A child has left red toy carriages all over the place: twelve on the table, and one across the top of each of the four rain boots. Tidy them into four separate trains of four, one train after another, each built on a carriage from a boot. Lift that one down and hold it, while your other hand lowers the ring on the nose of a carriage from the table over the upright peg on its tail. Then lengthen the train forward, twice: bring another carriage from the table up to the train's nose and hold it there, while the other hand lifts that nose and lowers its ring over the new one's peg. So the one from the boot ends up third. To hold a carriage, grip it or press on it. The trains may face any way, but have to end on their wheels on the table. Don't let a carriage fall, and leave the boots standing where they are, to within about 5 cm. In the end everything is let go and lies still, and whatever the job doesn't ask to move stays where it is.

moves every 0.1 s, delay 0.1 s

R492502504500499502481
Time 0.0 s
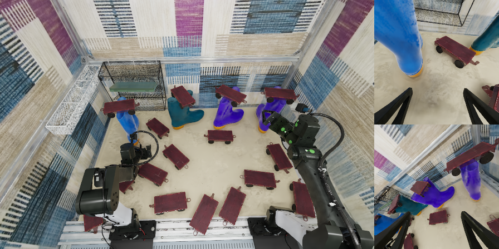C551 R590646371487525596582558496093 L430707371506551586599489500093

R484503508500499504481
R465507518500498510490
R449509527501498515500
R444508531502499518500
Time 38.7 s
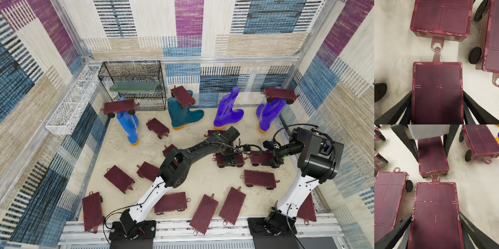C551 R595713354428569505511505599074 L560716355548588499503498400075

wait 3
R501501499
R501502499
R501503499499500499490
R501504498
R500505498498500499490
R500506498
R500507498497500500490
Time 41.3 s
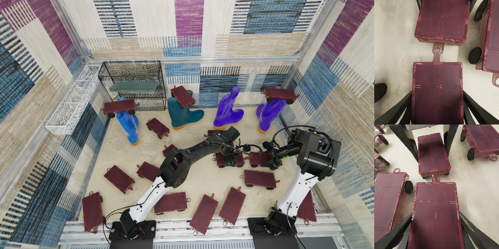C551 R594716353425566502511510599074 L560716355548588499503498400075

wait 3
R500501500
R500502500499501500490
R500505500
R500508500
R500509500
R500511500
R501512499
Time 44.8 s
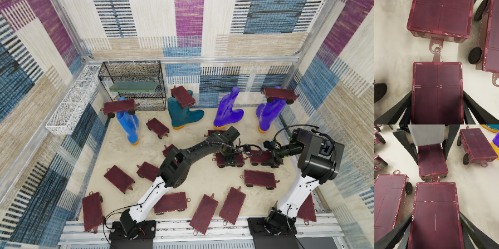C551 R594712354426567507512503599074 L560716355548588499503498400075

R503498498502500497490
R503498499502500496490
R503497499502500497490
R502497499502500497490
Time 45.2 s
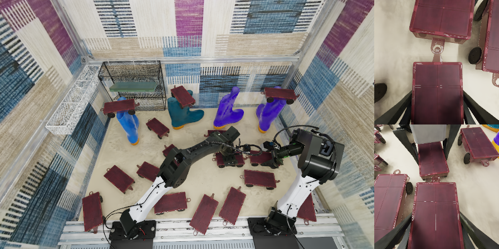C551 R594713354426567507512504599074 L560716355548588499503498400075

R502497499502500497490
R502497499502500497490
R502496499502500497490
R503495500502500497490
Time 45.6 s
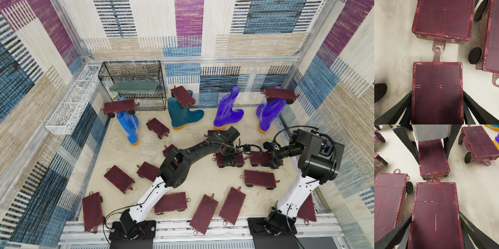C551 R594713353427568507512503599074 L560716355548588499503498400075

R502497500
hold
hold
hold
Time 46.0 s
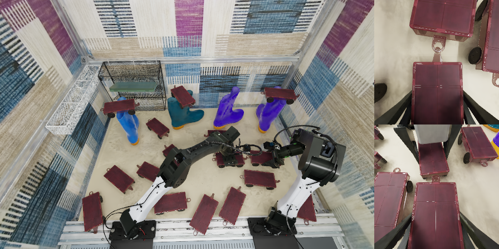C551 R595712353428569508512501599074 L560716355548588499503498400075

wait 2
R500501501
hold
R500503501
R500504502
R500505501
R500507500
R499508500498500502490
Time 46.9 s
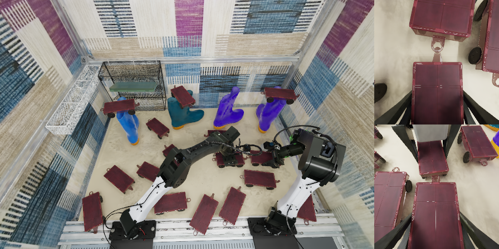C551 R595712354429570509512501599074 L560716355548588499503498400075

R499509499497500502490
R499509499497500502490
R499510498496500502490
R499511498496500503490
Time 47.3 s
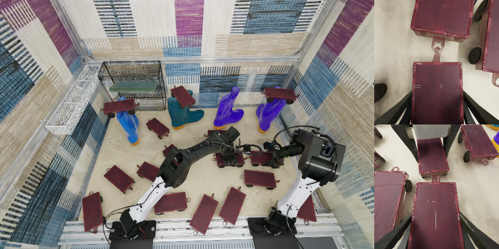C551 R595713353428569508513501599074 L560716355548588499503498400075

R498512498496500503490
R498513498495500503490
R498512498496500503490
R498512498496500503490
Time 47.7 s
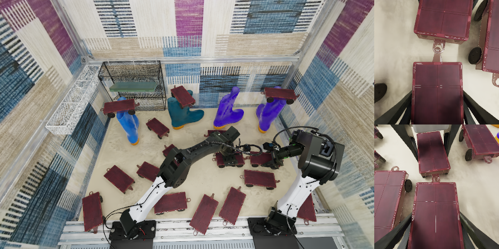C551 R595714353428569507513503599074 L560716355548588499503498400075

R498512498496500503490
R499512497496500502490
R499510498496500502490
R499508498497500502490
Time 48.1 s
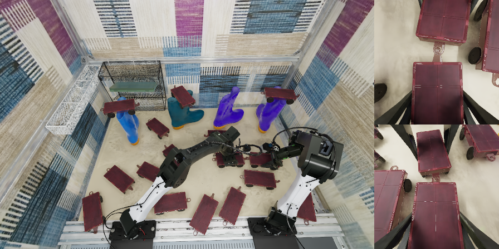C551 R595716353427568506513505599074 L560716355548588499503498400075

R499508497497500502490
R499507498497500502490
R498507498497500502490
R499506498497499502490
R499505498
